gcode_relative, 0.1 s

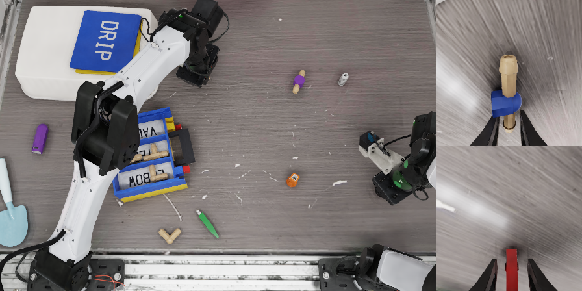R 181 -362 26, 2 -1 -100, 52 -85 2, 35. L 471 43 18, 17 -9 -98, 88 -44 19, 26. Camera -8 -7 851, 33 1 -94, 0 -100 -2

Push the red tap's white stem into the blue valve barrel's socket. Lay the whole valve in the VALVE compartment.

T1 G91 G1 X0.3 Y-0.2 Z0.0 A0.0 B0.0 C0.0 S29.9
T2 G91 G1 X0.0 Y0.0 Z0.0 A0.0 B0.0 C0.0 S21.2
